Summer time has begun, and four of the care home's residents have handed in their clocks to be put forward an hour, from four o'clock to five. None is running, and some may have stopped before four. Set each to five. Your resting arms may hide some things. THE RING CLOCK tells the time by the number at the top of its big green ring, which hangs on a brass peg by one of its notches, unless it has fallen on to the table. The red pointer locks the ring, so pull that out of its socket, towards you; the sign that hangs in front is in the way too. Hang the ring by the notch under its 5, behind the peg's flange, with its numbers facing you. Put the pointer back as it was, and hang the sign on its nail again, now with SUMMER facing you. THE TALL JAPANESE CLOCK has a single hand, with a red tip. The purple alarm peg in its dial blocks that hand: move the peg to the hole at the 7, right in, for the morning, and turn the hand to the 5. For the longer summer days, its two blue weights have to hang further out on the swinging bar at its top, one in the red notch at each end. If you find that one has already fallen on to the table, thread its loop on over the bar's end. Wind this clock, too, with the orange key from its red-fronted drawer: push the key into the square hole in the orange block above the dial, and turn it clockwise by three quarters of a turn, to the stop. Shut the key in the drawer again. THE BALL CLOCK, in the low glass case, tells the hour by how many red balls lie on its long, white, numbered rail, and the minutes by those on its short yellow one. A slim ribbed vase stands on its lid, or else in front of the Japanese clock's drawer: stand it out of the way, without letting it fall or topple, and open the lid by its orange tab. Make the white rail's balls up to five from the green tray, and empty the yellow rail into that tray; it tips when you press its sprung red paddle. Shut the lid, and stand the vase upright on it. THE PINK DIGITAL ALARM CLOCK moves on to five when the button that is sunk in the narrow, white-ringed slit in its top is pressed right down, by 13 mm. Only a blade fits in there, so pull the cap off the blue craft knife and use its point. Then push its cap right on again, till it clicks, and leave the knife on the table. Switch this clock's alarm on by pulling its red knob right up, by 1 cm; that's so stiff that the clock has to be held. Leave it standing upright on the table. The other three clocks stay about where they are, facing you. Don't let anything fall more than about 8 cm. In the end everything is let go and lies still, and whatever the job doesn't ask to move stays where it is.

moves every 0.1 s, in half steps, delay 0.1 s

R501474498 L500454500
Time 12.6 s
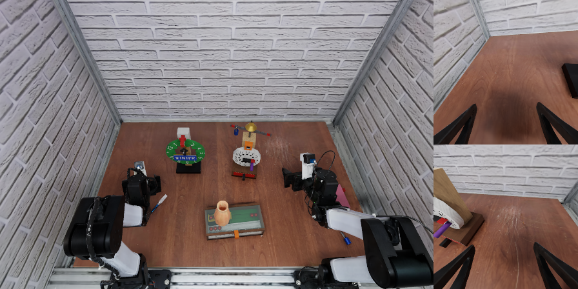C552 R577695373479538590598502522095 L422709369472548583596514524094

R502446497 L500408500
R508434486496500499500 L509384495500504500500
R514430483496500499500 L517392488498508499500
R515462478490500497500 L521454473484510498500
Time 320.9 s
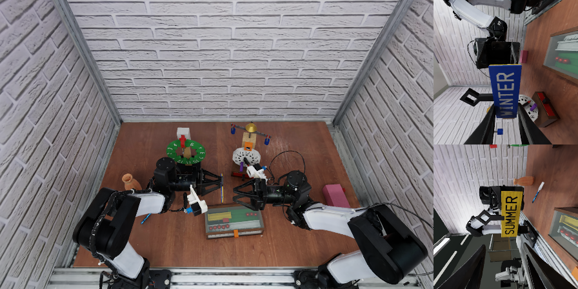C552 R514671331400501499501600499060 L505674344600503504497600495033

R498496503 L502472494508504496500
R498496503 L502476494507504498500
R499496502 L502476494507504498500
R499496502 L502476494507502498500
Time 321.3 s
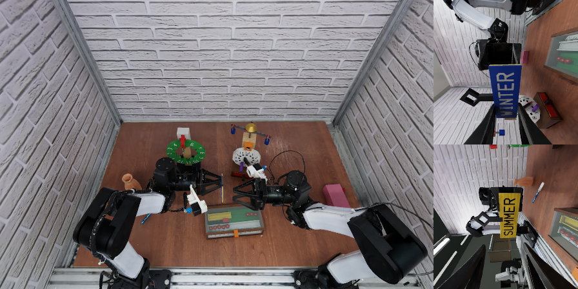C552 R514671331400501499501600499060 L505674344600503503498600496033

L501476496507502498500
L501480498505502497500
L500488500
hold
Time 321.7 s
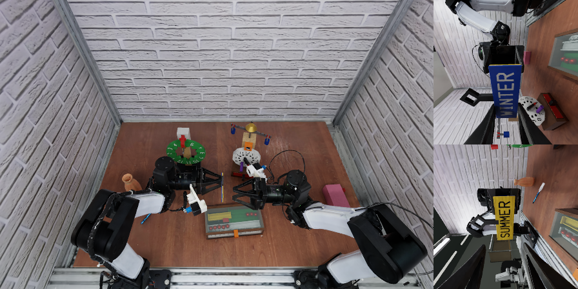C552 R514670331400501499501600499060 L505671343600501502499600498033

hold
hold
hold
hold
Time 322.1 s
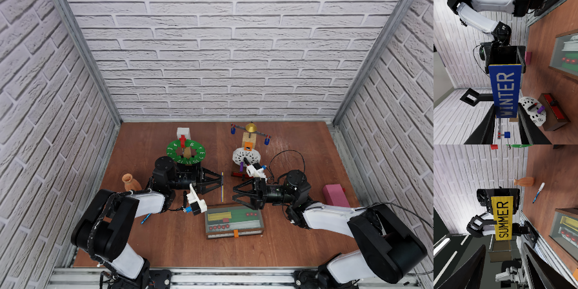C552 R514670331400501499501600499060 L505670343600501501499600499033

hold
L499504502
L500504500
L500504500
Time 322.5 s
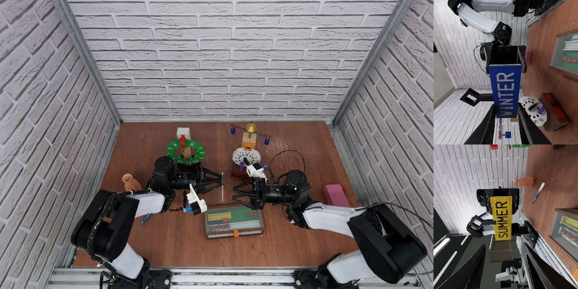C552 R514670331400501499501600499060 L505670343600501501499600499033

R482500504500500503500 L500504500
R468498505 L500504500
R461498507 L500504500
R467494510 L500504500
R476492511502506504500 L500504500
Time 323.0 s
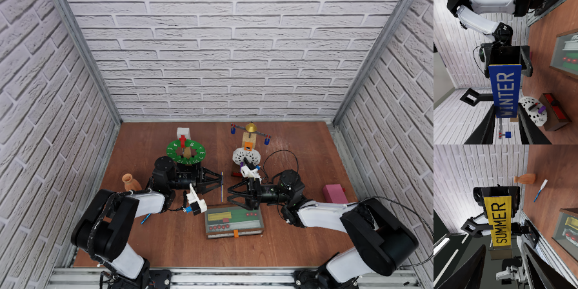C552 R508671331400500496500600498060 L505670343600501501499600499033

R480496510500506503500 L500504500
R485498509 L500504500
R485496509 L500504500
R485496509 L500504500
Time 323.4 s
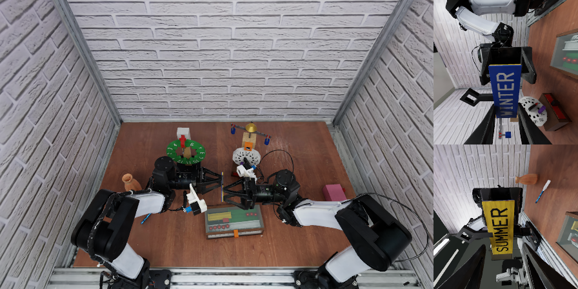C552 R505671331400500497500600498060 L505670343600501501499600499033

R482496506 L500504500
R485500506
R489500507
R497500508
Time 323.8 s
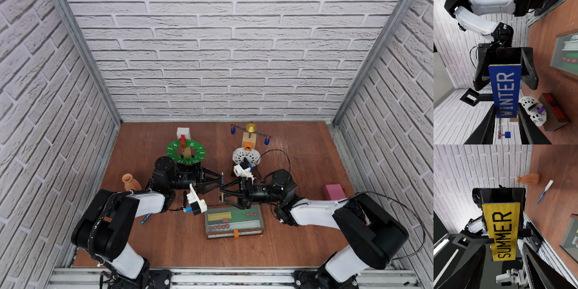C552 R503670331400499497499600498060 L505671343600501501499600499033

R499498507
R498498506
R498498506
R499498504
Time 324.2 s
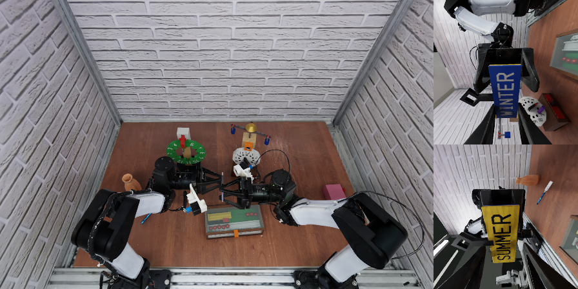C552 R503670332400499498499600498060 L505671343600501501499600499033

hold
hold
hold
R500500500500500500495
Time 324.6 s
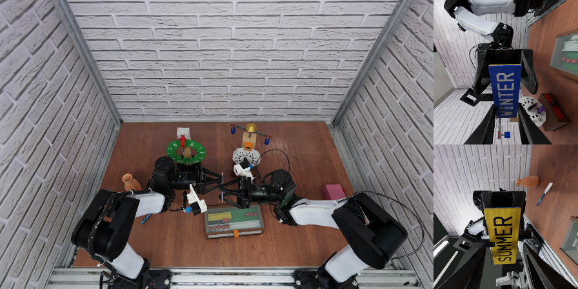C552 R503670332400499499499600498060 L505671343600501501499600499033

R500500500500500500495
R500500500500500500492
R500500500500500500492
R500500500500500500492
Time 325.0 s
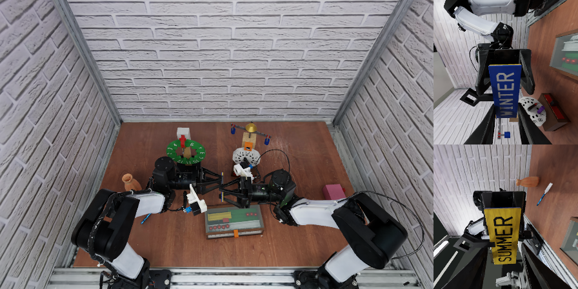C552 R503670332400499499499600499050 L505671343600501501499600499033

R500500500500500500492
R501500498500500500492
R500500500500500500492
R500500500500500500492
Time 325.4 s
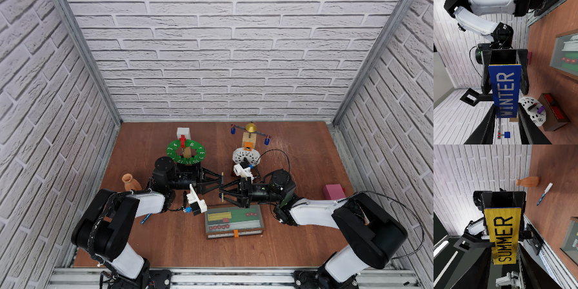C552 R503670332400499499499600499039 L505671343600501501499600499033

R501500498500500500492
R501500498500500500492
R500500500500500500492
R500500500500500500495
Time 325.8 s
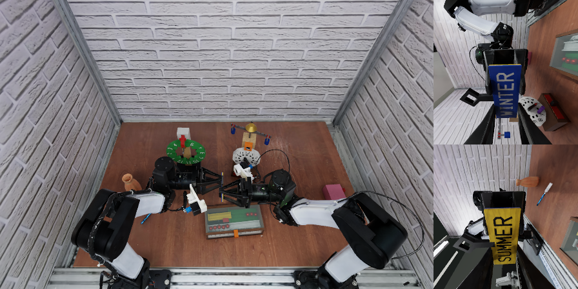C552 R503670332400499499499600498033 L505671343600501501499600499033

R500500500500500500495
R500500500500500500506
hold
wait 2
L500500500500500500520
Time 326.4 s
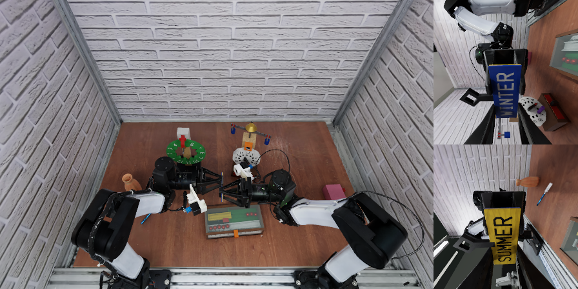C552 R503670332400499499499600498033 L505671343600501501499600498033

L500500500500500500520
L500500500500500500512
hold
hold
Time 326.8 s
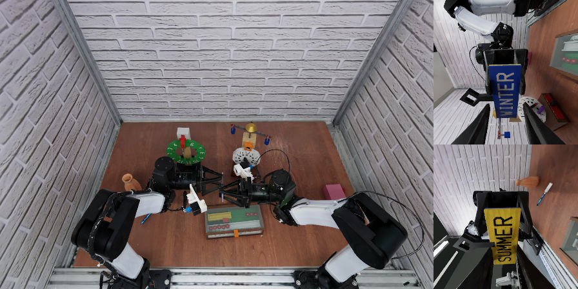C552 R503670332400499499499600498033 L505671343600501501499600498052

hold
L484500500
L472500501
L462500500
L468496498
L474492495
L478488493
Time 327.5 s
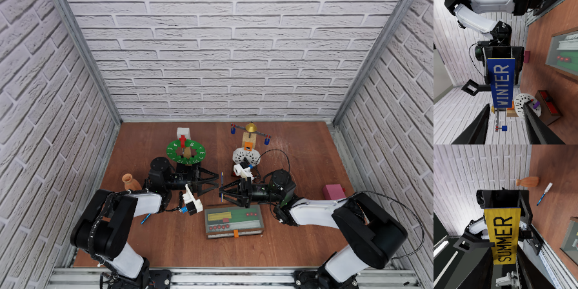C552 R503670332400499499499600498033 L501672344600501502499600496052

L475488493
L475486493
L475486493506502499500
L475484493506502499500
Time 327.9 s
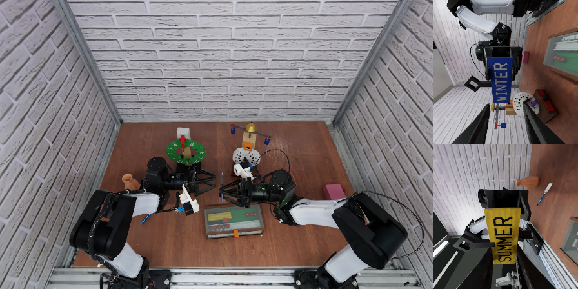C552 R503670332400499499499600498033 L498673344600501502499600495052

L479484494507502501500
L486486492506502499500
L491488493506502499500
L492488494506502499500
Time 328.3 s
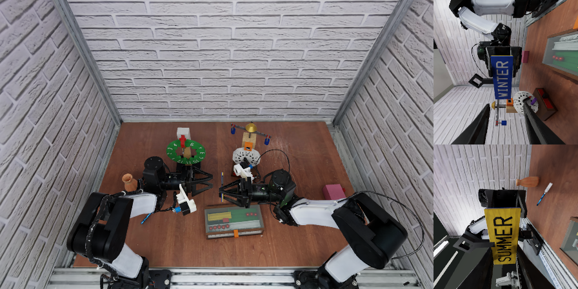C552 R503670332400499499499600498033 L497672343600502502499600496052

L492488494506502499500
L492486497507502498500
L495488496507502498500
L497492498
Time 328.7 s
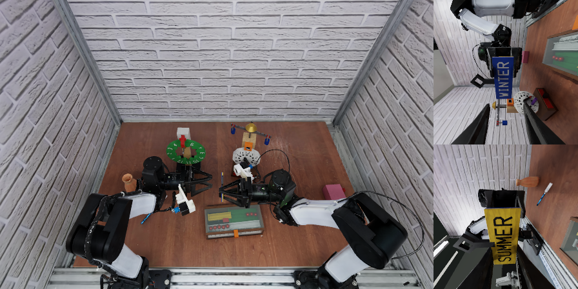C552 R503670332400499499499600498033 L496671343600501502499600498052

L498494499
L498496499
hold
hold
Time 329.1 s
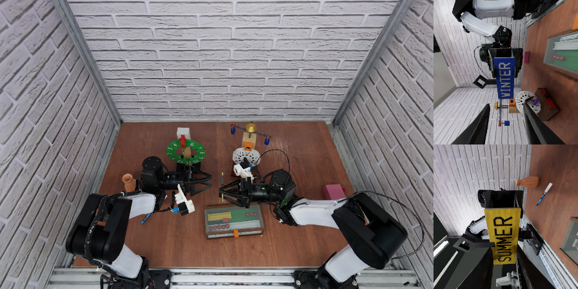C552 R503670332400499499499600498033 L496671343600501501499600499052

hold
hold
hold
L470500502493494499500
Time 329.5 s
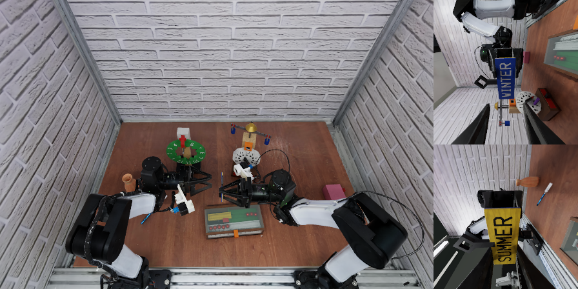C552 R503670332400499499499600498033 L496671343600500501500600499052

L440498501485486496500
L440498501485488496500
L456492498481484492500
L468488498476482489500
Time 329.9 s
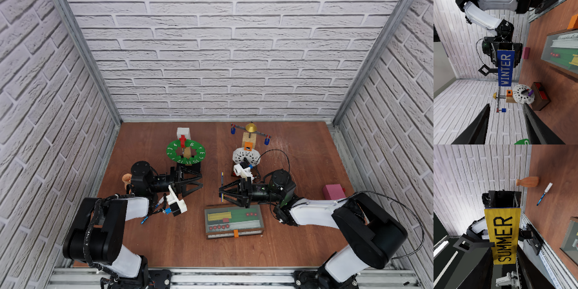C552 R503670332400499499499600498033 L486671344599499510502600491052

L467488500467474487500
L461484507466466486500
L462482513464462484500
L460482515462462483500
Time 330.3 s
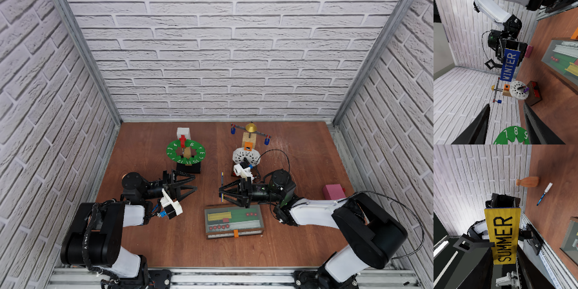C552 R503670332400499499499600498033 L481670341597496523509596475052

R486506512500514500500 L460490519460460483500
R472512526500530500500 L457494522458460482500
R459518539500544500500 L457498522454460481500
R459522552500554500500 L456504524451460482500
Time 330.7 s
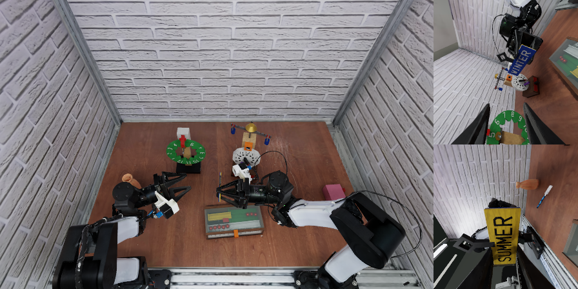C552 R498672333400500507500600498033 L475667341591494540522591464052

R462518562500560500500 L454508523448460482500
R464512568503562502500 L454514523448458482500
R467506571505564504500 L453520524444458481500
R469506572505564504500 L451526523441458481500
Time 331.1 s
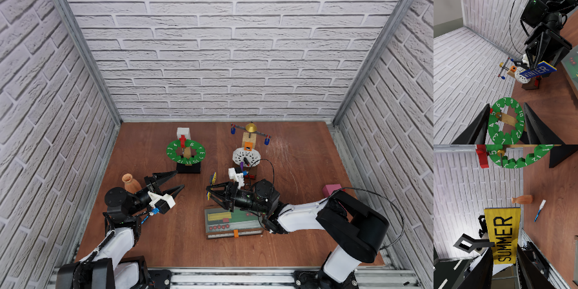C552 R490676339405502531501600497033 L469664342582495557536581454052

R473508570503564502500 L449528523441458481500
R473508570503564502500 L450526522441460481500
R475510567503564502500 L450522522444460481500
R476512565502564501500 L450516522446460481500
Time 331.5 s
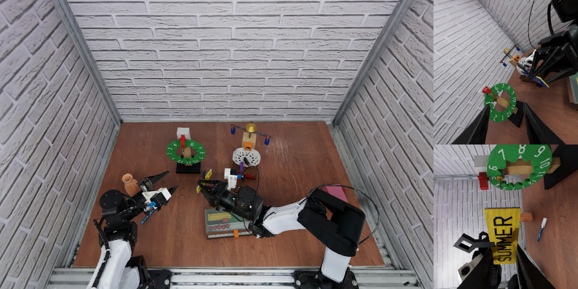C552 R482679346417501555500600498033 L463665343570504571552566445052

R479516562500564500500 L449514516448460482500
R480518561501564498500 L448512515448460482500
R481526559498564496500 L449510513450460483500
R483536558497564495500 L450510509451460484500
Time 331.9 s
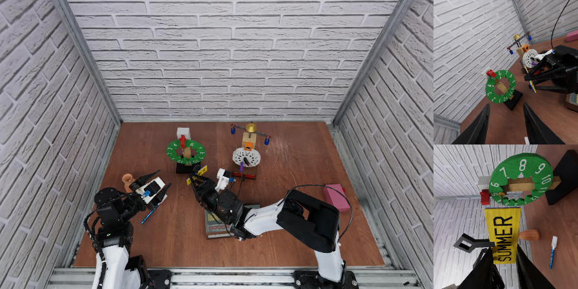C552 R475679354435497576496600500033 L456665344556515581567548444052

R484540556495564491500 L451510507451460484500
R485542552495562491500 L448510505453460486500
R486544550494562488500 L448506505453460486500
R486548547493560487500 L449506503454460487500
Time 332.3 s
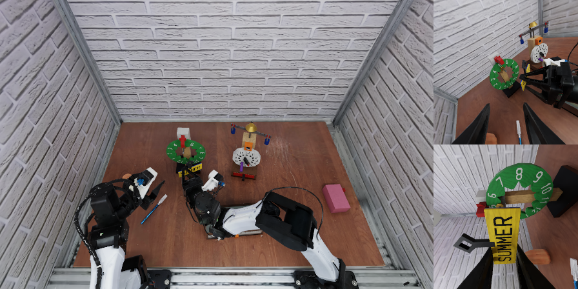C552 R468680362460496591493600502033 L449665345543529586580531449052

R484552546492560484500 L449508503453460486500
R485554542491558483500 L450510502454460487500
R496550528492544481500 L462510500466470491500
R501548524492536478500 L463508499468472492500
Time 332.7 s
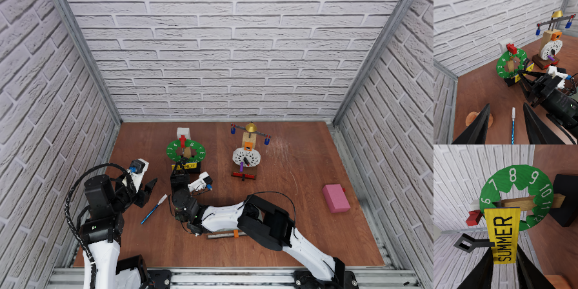C552 R462683368485496599490600503033 L443665345531544584590515460052

R503544525492530478500 L463504499469474494500
R496538528492526481500 L465496503474476495500
R501538528493518479500 L470494502478478495500
R507538526492512478500 L476498499482482496500
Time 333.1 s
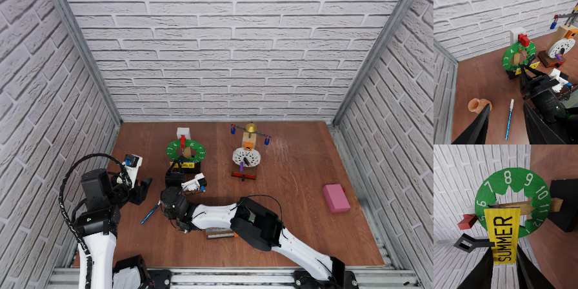C552 R461684371497497600491600503033 L439666345524554581595505469052

R509536525493508479500 L479496501484484498500
R509534527495506481500 L480492502486486499500
R508532532494504482500 L479490504487488500500
R508532532494504482500 L479490504489488501500
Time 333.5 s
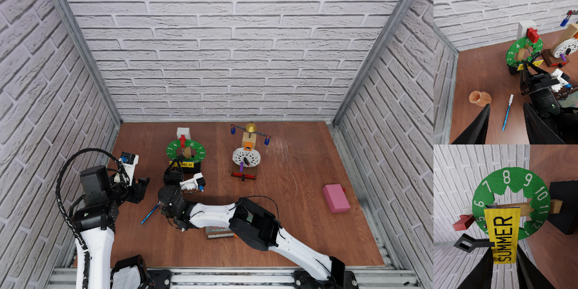C552 R461685373499498600493600502033 L436667345520560578597500475052

R506530528494502482500 L482490504492490501500
R502530520494502485500 L488490503496494502500
R502532514494500485500 L492490504
R501532511494500485500 L493490505
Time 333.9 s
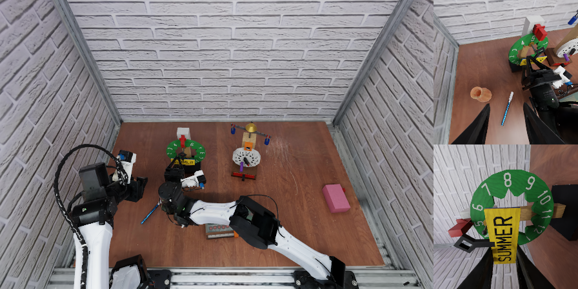C552 R461685375501498600494600502033 L435668344518563575598497479052

R503532510496500486500 L492486507
R503532510496500486500 L495486506
R503528510497500488500 L495488506
R501518508497500490500 L496492505
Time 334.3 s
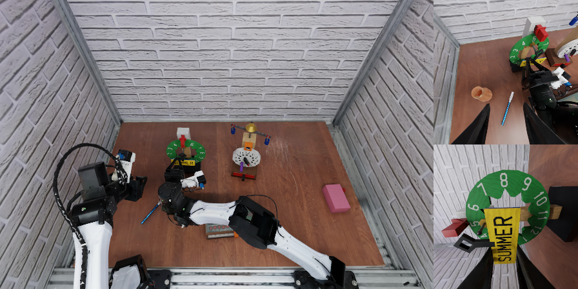C552 R462688376501500600498600500033 L434666345517563576598498480052

R501506506499500494500 L499498502
R499496502
R497492498
R497494498
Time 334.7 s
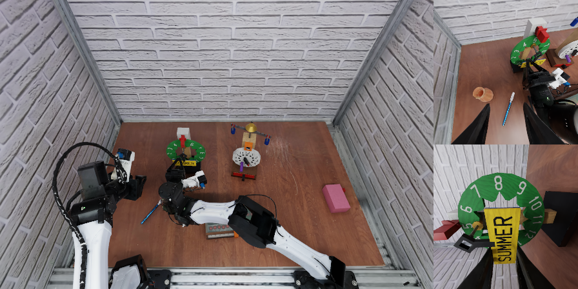C552 R462690377502500600501600500033 L434666345517563576598499480052

R497494498
R497494498
R498494499
R498496499
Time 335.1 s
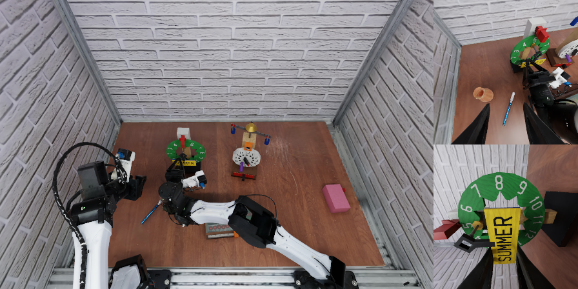C552 R462689377501500600501600500033 L434666345517563576598499479052

R498496499
R498496499
R500496500
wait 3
R501500506
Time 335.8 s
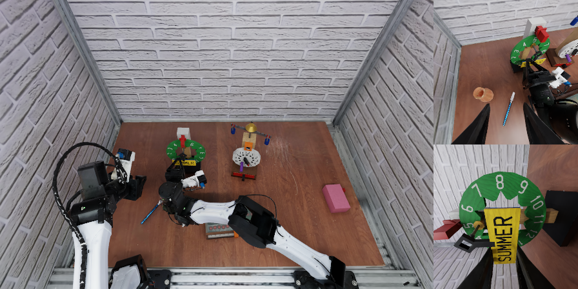C552 R462689377501500600500600500034 L434666345517563576598499479052

R499500512
R499500512
R500504510
R504516508
R505518507497500495500
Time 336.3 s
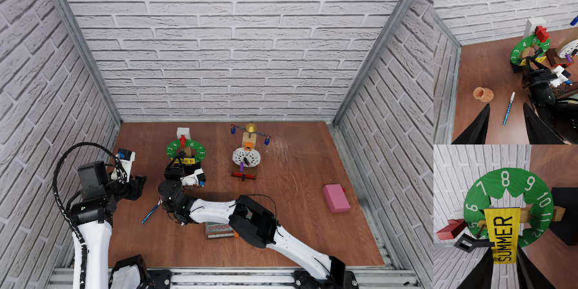C552 R461687378501499600498600501034 L434666345517563576598499479052

R503518505497500495500
R503518505497500495500
R505518504
R503516502
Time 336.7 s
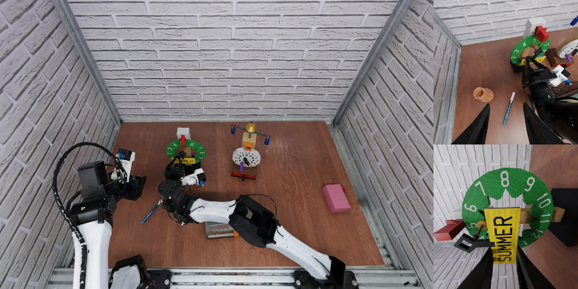C552 R462687378501500600499600500034 L434666345517563576598499479052

R502514501
R501512498
R501510498
R501506498
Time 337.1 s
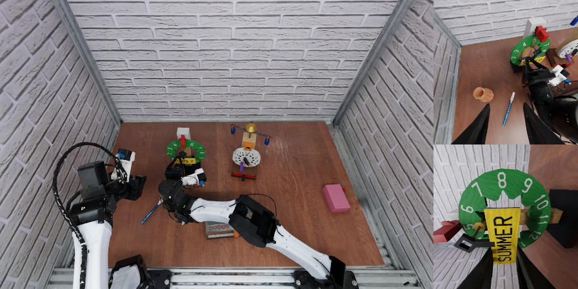C552 R462689378501500600500600500034 L434666345517563576598499479052

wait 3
R500500503
R501500506
R500500510
R500498513
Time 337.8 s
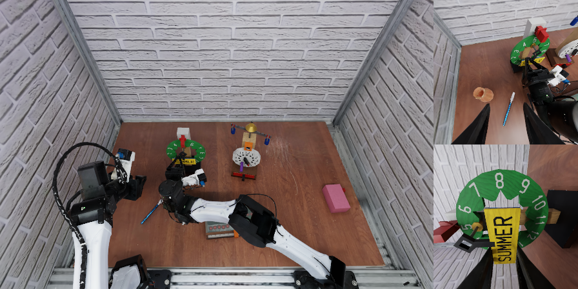C552 R462690379501501600500600499034 L434666345517563576598499479052

R500496513
R497490513
R498490516
R498492519
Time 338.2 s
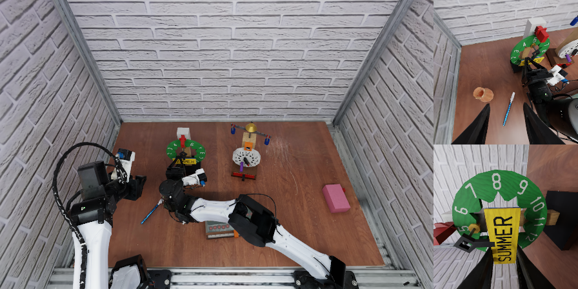C552 R462690380501501600501600499034 L434666345517563576598499479052

R499492517
R499492514
R499492517
R498492519
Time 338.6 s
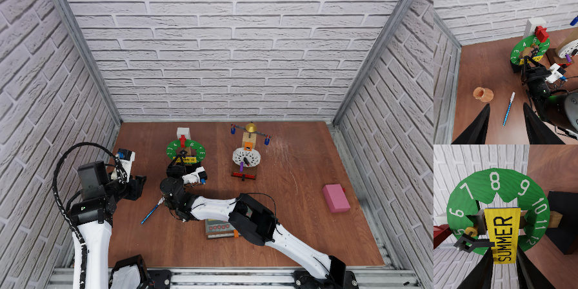C552 R462691382501501600501600499034 L434666345517563576598499479052

R498490516
R499490512
R498494506
R499498504
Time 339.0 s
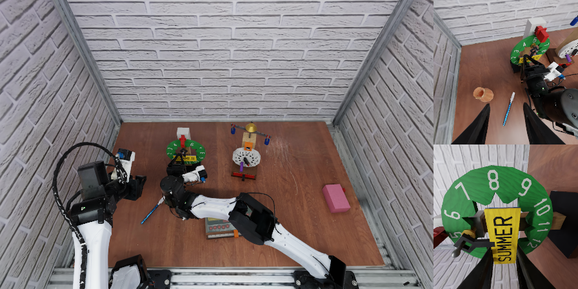C552 R462691383501501600501600499034 L434666345517563576598499479052

R499498504
R499498504
R499498504
R499498504
R499498504
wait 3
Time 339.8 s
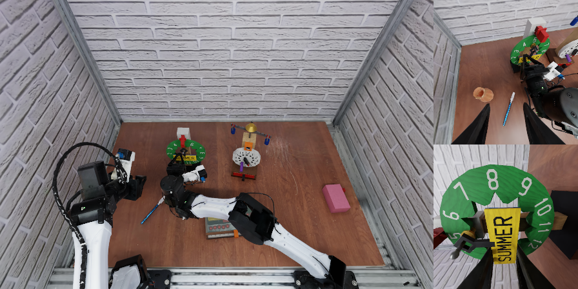C552 R462691384501501600500600499034 L434666345517563576598499479052

hold
R500500500500500500520
R500500500500500500520
R500498500500500500513
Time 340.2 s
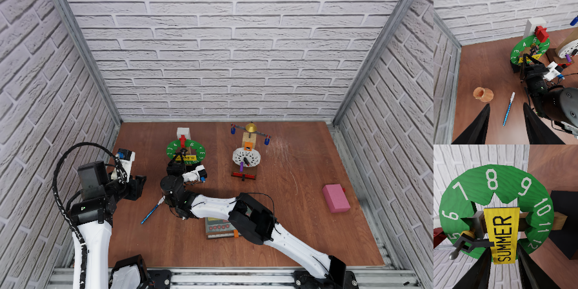C552 R462691384501501600500600499052 L434666345517563576598499479052

R498494499
R498492499
R498492499
R499492482
R499492469
R498492460
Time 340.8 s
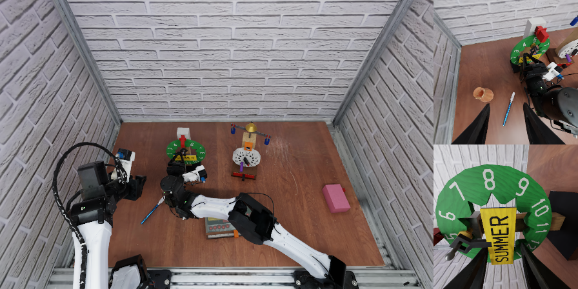C552 R462693384501501600501600499052 L434666345517563576598499479052

R500484464
R495482461
R497482459
R497484459
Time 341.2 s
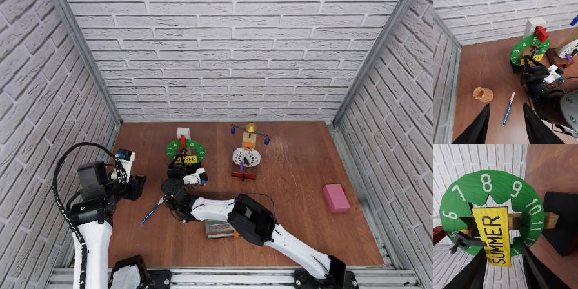C552 R463693381501500600499600500053 L434666345517563576598499479052

R497486459
R497486459
R497486459
R495486461
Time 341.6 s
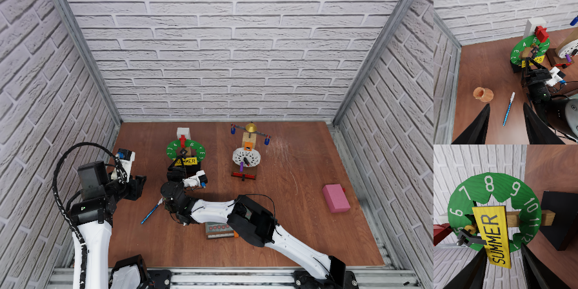C552 R463692378501500600499600500053 L434666345517563576598499479052

R496486466
R497486472
R497488475
R497486478
